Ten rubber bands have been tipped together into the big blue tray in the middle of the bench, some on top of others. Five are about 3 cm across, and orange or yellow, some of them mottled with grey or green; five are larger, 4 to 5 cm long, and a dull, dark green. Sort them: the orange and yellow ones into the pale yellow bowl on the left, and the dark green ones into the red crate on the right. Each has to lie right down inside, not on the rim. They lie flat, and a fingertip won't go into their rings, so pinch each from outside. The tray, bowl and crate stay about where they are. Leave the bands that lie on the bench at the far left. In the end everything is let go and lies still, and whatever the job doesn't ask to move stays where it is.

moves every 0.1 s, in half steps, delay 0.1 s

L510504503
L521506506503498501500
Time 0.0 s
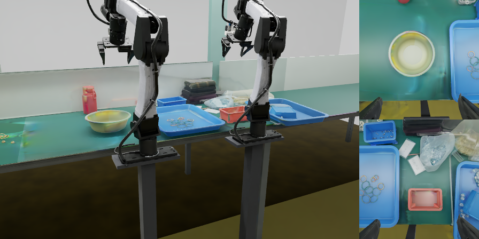C517 R561535615480587545592501539092 L438535561484589542593498538092

L542518517502496499460
L557524525504494499460
L572538537502490495478
L576552548501486491500
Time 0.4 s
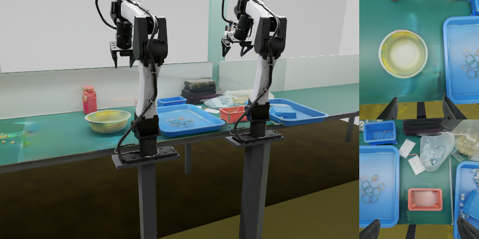C517 R561535615480587545592501539092 L447541567487590542594497534051

L582576567495482487500
L586592578489480485500
L590616592479478482500
L592626596475478481500
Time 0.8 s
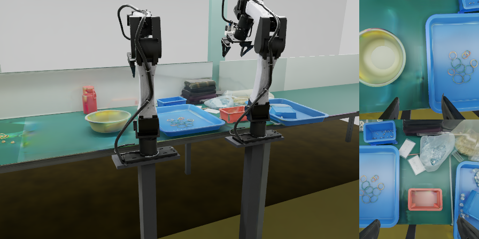C517 R561535615480587545592501539092 L463555581493593537593493536050

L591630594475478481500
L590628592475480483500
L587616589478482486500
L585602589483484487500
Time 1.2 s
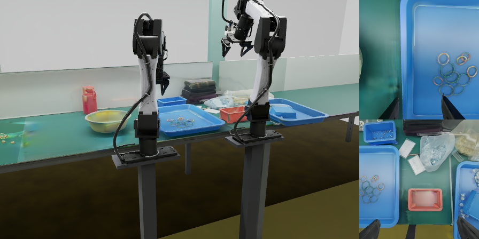C517 R561535615480587545592501539092 L478580596498598518590494544050

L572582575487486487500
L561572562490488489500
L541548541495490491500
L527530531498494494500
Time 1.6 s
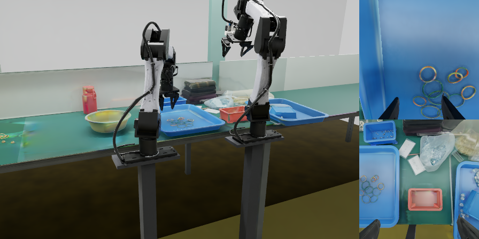C517 R561535615480587545592501539092 L487596604501600507587496548050

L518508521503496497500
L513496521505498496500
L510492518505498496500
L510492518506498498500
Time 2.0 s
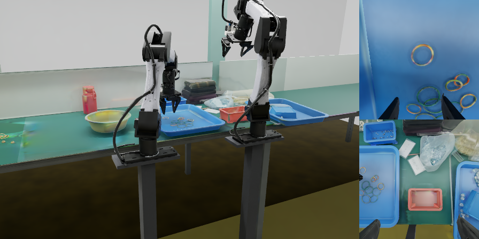C517 R561535615480587545592501539092 L488598605501600506587496550050

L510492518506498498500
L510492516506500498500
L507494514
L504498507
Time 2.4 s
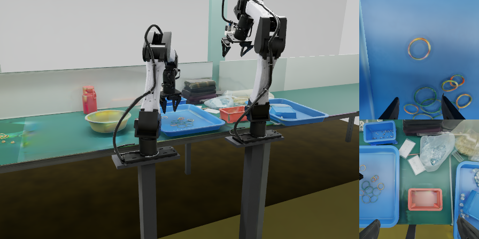C517 R561535615480587545592501539092 L489597606502600508587495550050

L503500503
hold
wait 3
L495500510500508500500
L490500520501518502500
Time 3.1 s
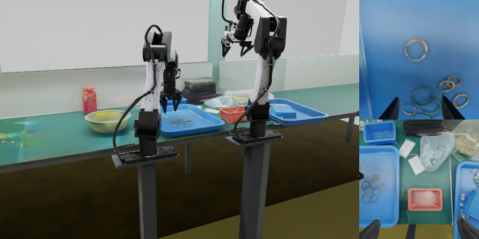C517 R561535615480587545592501539092 L490597607502600508587494550050

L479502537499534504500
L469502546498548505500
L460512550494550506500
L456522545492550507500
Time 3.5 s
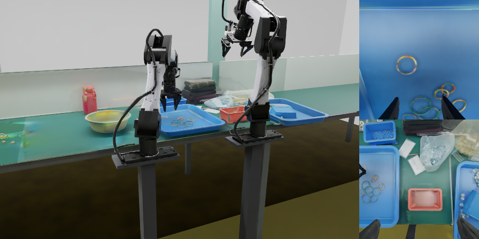C517 R561535615480587545592501539092 L488598615502600508594495533050

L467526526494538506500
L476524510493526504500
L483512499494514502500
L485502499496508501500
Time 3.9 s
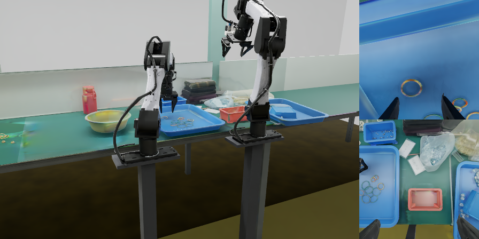C517 R561535615480587545592501539092 L485602619501600505598498519050

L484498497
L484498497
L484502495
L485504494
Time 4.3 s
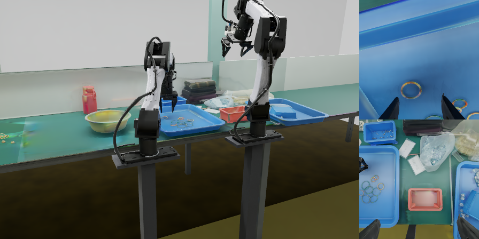C517 R561535615480587545592501539092 L485601620501600505598498518050

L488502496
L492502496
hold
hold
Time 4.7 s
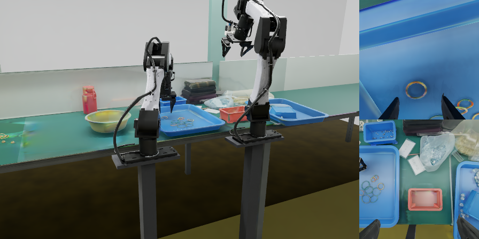C517 R561535615480587545592501539092 L483602619501600504598498517050

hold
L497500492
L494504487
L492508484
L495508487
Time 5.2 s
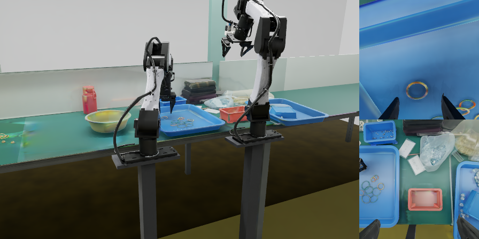C517 R561535615480587545592501539092 L483604618501600502598499517050

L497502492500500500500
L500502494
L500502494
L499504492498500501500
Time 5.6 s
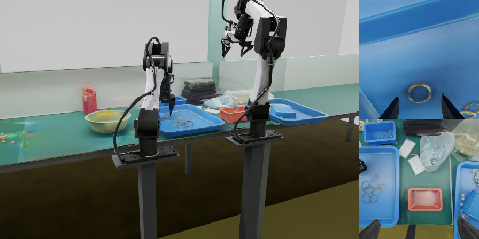C517 R561535615480587545592501539092 L482605617501600501598499517050

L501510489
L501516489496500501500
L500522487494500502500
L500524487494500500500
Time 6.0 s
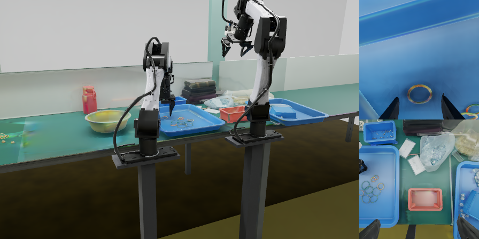C517 R561535615480587545592501539092 L482606617501600501598499517050

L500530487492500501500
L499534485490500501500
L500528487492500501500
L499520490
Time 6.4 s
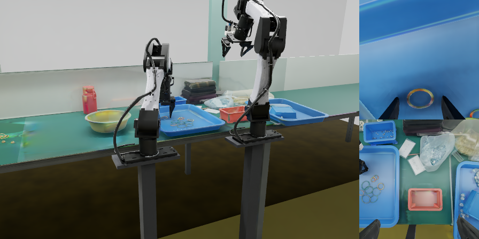C517 R561535615480587545592501539092 L482608617501600499599499517050

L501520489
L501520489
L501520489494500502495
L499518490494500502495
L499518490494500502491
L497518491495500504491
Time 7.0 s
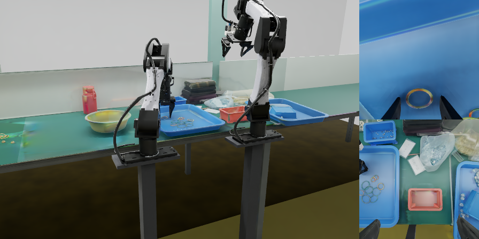C517 R561535615480587545592501539092 L483608617502600499598499517042

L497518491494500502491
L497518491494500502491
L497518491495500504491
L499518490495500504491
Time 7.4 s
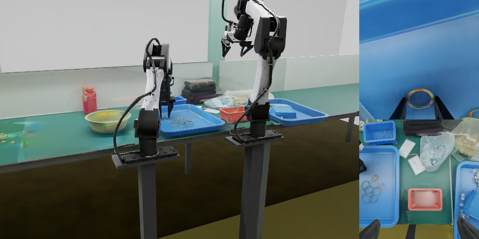C517 R561535615480587545592501539092 L483608617502600499598499517032

L497516491496500501491
L497516491494500502495
R491504492502498499500 L498502494499500503495
R481506487 L497486499503500501495
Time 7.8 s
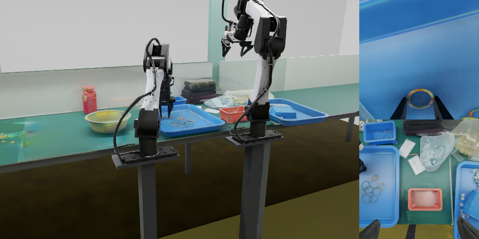C517 R561536615480587545592501539092 L483608617502600499598499517032

R458518476504494499464 L499454504513500502506
R440524468506490500464 L498420511522500501500
R419544462499488498483 L480388503530498502500
R407560464495490498500 L465354502540498501500
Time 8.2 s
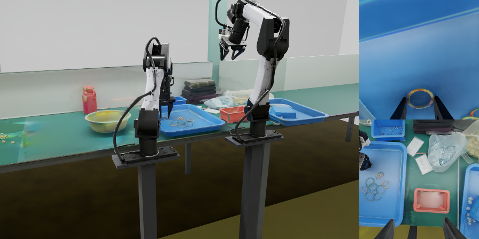C517 R551541610476587543588500548056 L482607615501600500599499517032

R391584472490490495500 L431340490543500502500
R383600479485490493500 L403346476542500505500
R372618484477490489500 L379388450530500509500
R364632485473490484500 L368424435520502510500
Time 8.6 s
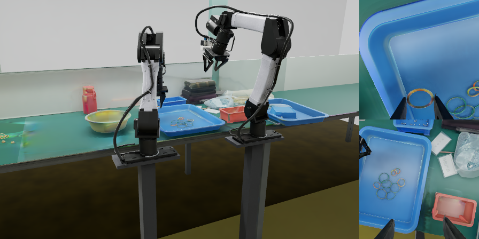C517 R530556605474591533581502559056 L468591610499599514598498520032

R363638483473488482500 L363444426514506510500
R366638480475488481500 L359448428511508509500
R382630481477490482500 L364450430511510507500
R384618482480490486500 L371452436510512505500
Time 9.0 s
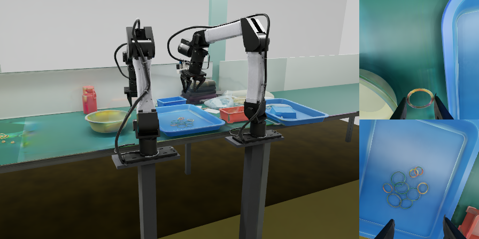C517 R508582601485598514575502566056 L443592595496599511597502523032

R399590490485492493500 L390458444508514504500
R412576490487494494500 L407462451506514500500
R440552493490496497500 L438464466506514498500
R458534493494498500500 L456464483508512499500
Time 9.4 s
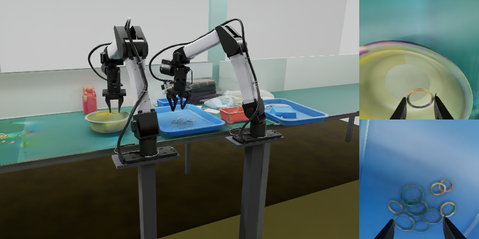C517 R497599600494600506572501569056 L425592584497600506598502522032

R472512497 L479464505511510501500
R473498501500500506500 L491462518513508502500
R475494500500500506500 L496462520513506502500
R475494500500500506500 L496462520513504502500
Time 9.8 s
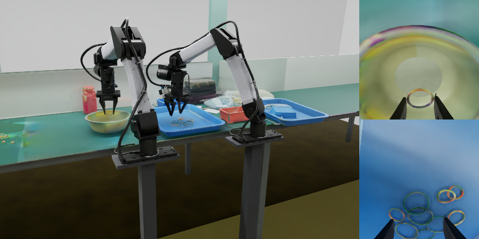C517 R496601599495600504572501569056 L422592582498600505598501518032

R477496500500500506500 L496462520513502502500
R476496498 L496460520513500502500
R482498496 L497466516513500502500
R489498498 L499474509509500501500
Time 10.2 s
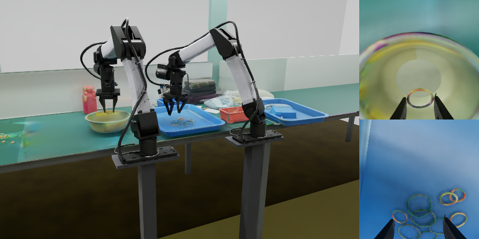C517 R494600599493600505572502569056 L422590584498600508598500518032

R496498499 L499478504507500502500
L498478505507500502500
L499480503505500502500
L498486501
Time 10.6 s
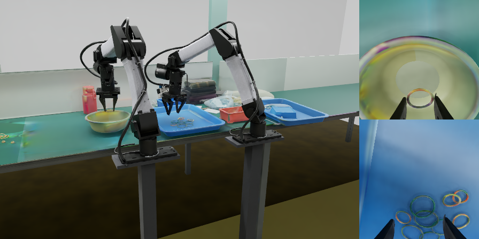C517 R493600599492600504572503569056 L422589584498599511598500518032

L500494500
hold
hold
hold
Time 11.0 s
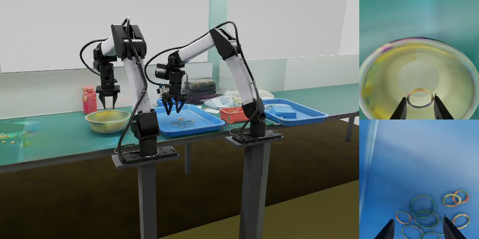C517 R493600599492600504572503569056 L422588585498599512598500518032

R503514501499500496500 L496502495
R505526502498500494500 L494502489
R508538499495500491500 L490520484
R512540498494500489500 L492538482
R516542497494500489500 L499566479495500498500
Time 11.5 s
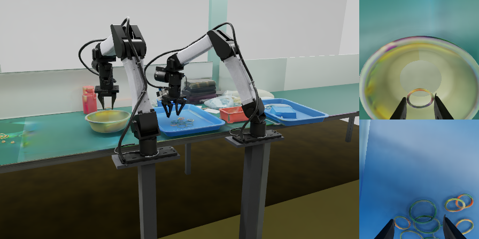C517 R493605599495600502572502569056 L420588584496599513598501518032

R515544495494500487500 L511588475490500495500
R516536497494500489500 L516592478490502495500
R516530497495500491500 L515594476489500493500
R512514498498500494500 L515584476487500492500
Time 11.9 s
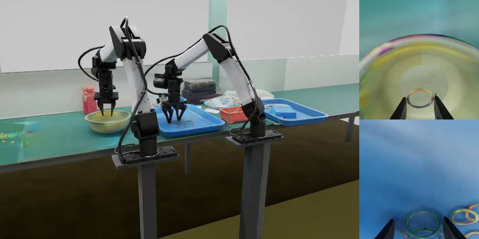C517 R494610598500600499572501569056 L420597583495599515598502518032

R512512498 L515576476487500492500
R510512499 L514562478487500494500
R512512498 L513552481489500493500
R510512499498500494495 L511546483489500493500
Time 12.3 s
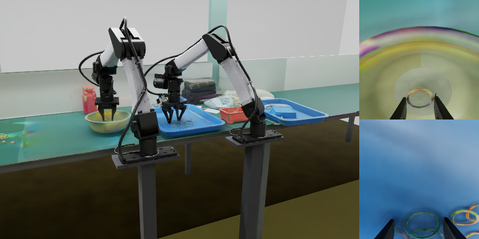C517 R494610598500600499572501569056 L420600582496599514598501518032

R510512499498500494495 L511546483489500493500
R510510499497500497491 L509544484489500493514
R509510497497500497491 L508544487489500493513
R509510497497500497491 L508538487489500493507
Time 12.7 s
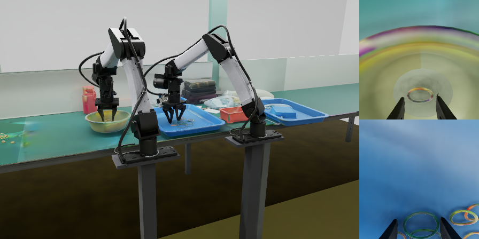C517 R494610599500600500572500569045 L421603582498599511598500518044

R509510495497500497491 L506522492494500496500
R509510495497500497491 L502510495
R509510495497500497495 L502510495
R507510496497500497495 L503510497
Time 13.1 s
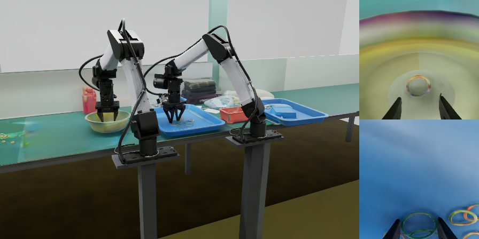C517 R495610599500600500572500569042 L421605581498599510598500518044

R507510496497500497495 L502510495
R507510496497500497506 L502508495
R506510494 L503504497
R506510494
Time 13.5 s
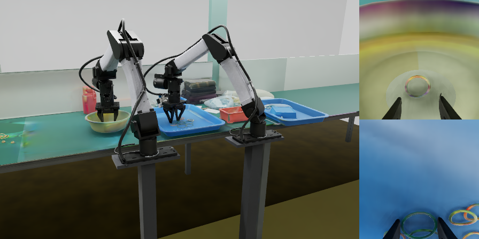C517 R495610599500600500572500569042 L421606581499600509598499518044

R506510494
R507510496
R503494497498500501500 L499486503503500503500
R499478498502498506500 L496470508508500506500
R492446503507500514500 L492436513517502511500
R489414506512500521500 L489404518525504517500
R504386511518504528500 L510378528531510521500
R518366521524506532500 L531370536533516523500
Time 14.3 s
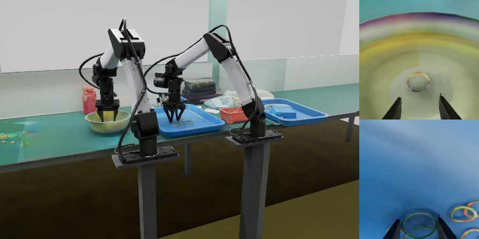C517 R494605598496600501572502569042 L421598582495599516599503517044

R558386529524510526500 L577398541524522515500
R591414537521512518500 L614428548516528509500
R627448537517514507500 L646458552507530502500
R644462538516512503500 L663472550502528499500
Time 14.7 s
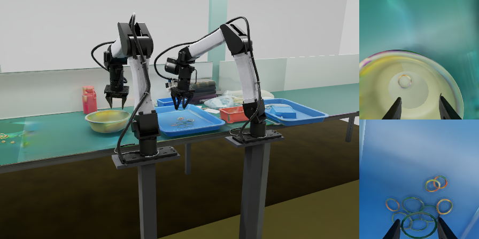C517 R506594602487599509577504563042 L437588590494596526600506500044

R659468539515510499500 L674476553497526499500
R666468541516508497500 L679476560497524499500
R670470539513506494500 L674486570496520499500
R670474535510502492500 L670504571491518499500
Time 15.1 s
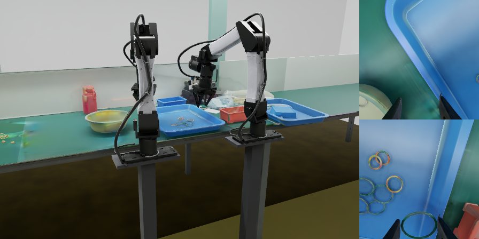C517 R534592609490599513584502554042 L468587599502598522598502479044

R661482527505498490500 L656524561486514503500
R653490520499496490500 L644534557484512503500
R630496515495492491500 L615538547486508507500
R613498510494490494500 L595538542489504506500
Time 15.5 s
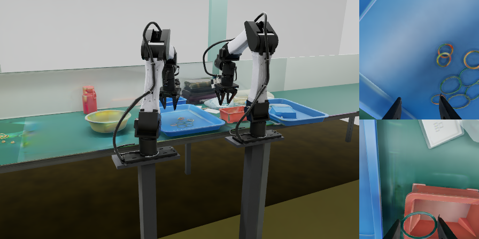C517 R560592614495599511588499547042 L494596607504600507594499466044

R580500506494488496500 L556526529494500506500
R557498506495486498500 L531514521498498505500
R528488507501488497500 L512496517504496505500
R514480510506490498500 L508486516506496504500
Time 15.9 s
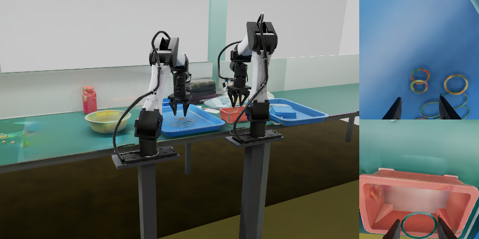C517 R571596613497600503587501549042 L501603609503600501594498465044

R506476513508494499500 L505482513506496504500
R506476513508496499500 L503482516506498504500
R506476511508498499500 L505484513506498504500
R506476511508498499500 L505484513506498504500
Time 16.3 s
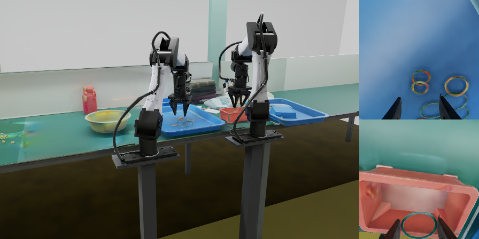C517 R571595613497600503586501551042 L501602609502600502594499466044

R505480509506498500500 L503488509
R504484507506498500500 L504492505
R502486506
R501490502
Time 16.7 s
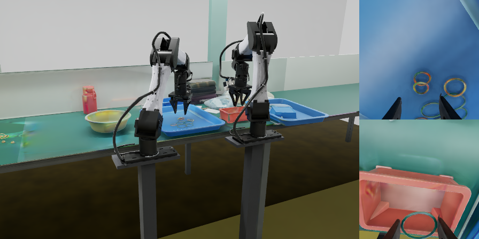C517 R572594615497600505585500552042 L501600611501600504594501466044

R501494502
hold
hold
hold
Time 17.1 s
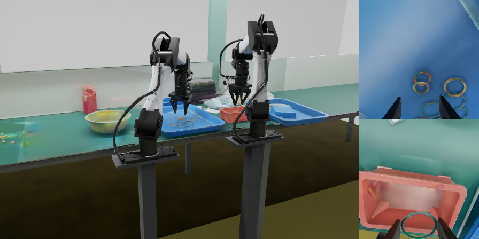C517 R572593615497600506585500553042 L501601611500600504594501466044

R499504503499502498500 L499514498497510499500
R496508506 L499526496496520499500
R498510505 L499538490492520501500
R497514503497504499500 L498544488490516501500
R498526501 L496540489490510501500
R497540499495504498500 L496534489492506501500
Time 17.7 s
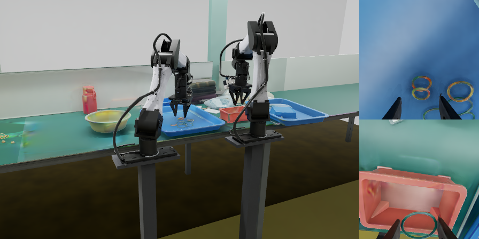C517 R572593615496600507585499552042 L501606610499600499592501460044

R498560488491504499500 L497522492496504499500
R500580475487504498500 L498512494
R500584468484502497500 L498510494
R500578470484502497500 L498510494
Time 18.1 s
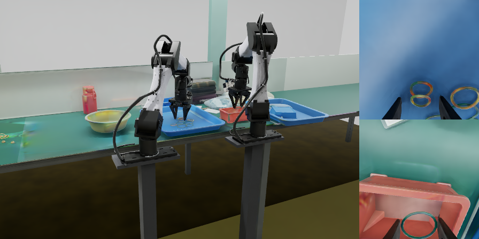C517 R572599616496600508585499552042 L501607609499600498592500460044

R502564474486502496500 L498510494497504499495
R500552475487502498500 L497508492496502499495
R500540477489502498500 L497508492496502499491
R499534479490502497500 L499508492498502501491
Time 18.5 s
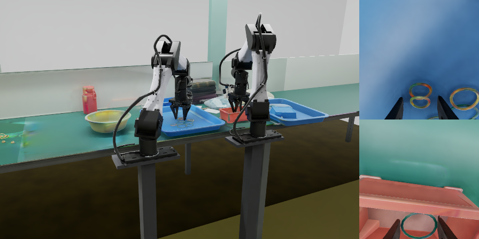C517 R572604615497600506585500552042 L501607610500600498591499458036

R500530481490502497500 L497506492498500501491
R501530483490502497500 L496506493497500503491
R500528487490502497514 L494506494497500503491
R499528490490502497513 L494506494497500503491
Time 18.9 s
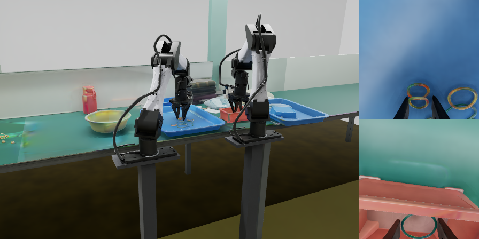C517 R572605615497600506585500552048 L502608609501600498591499458023

R499526492490502497507 L494506494497500503491
R499522492493502498500 L496506495497498503491
R500520494495504498500 L496506495497498503495
R500518494495502498500 L494506496499498503495
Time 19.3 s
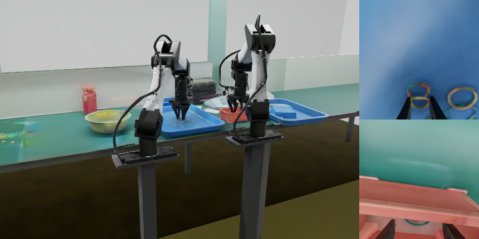C517 R572606615497600504585501552055 L502608609501600498591499458021

R498518494495502498500 L495506498499498503495
R500516494495502498500 L496506495499500503506
R500512494 L496506495
R500506494 L496506495
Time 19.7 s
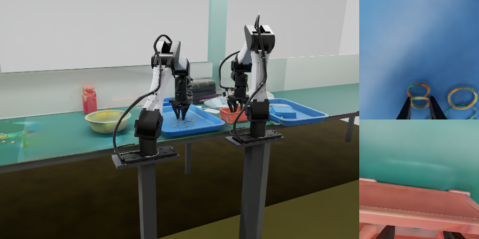C517 R572607615497600503586501551055 L502608609501600498591499458021

R500506494 L494506496
R498506494 L494506496
R498506494 L496506495
R498504494 L496506495
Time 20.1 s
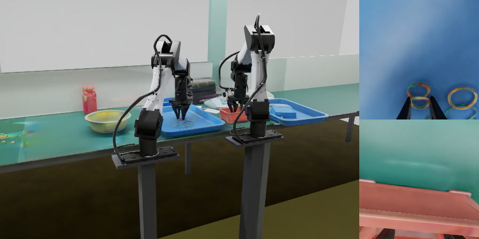C517 R572608614497600502586501551055 L502608609501600498591499458021

L496506495
L496506495
L494506496
L494506496
R500484506507500502500 L496490499503498501500
R500468513513500502500 L498476501506498500500
R498436520527498504500 L498442507514498497500
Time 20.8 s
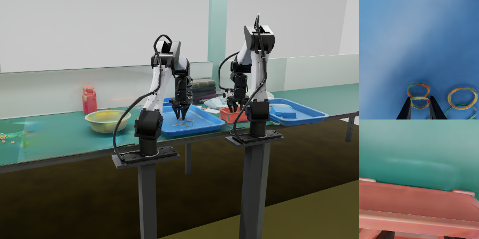C517 R572608614497600502586501551055 L502608609501600498591499458021

R496408527539498504500 L500410513524496496500
R479398518542492507500 L485378511533490493500
R459406503540488505500 L470348512543486490500
R425440479526482508500 L438350504543480490500
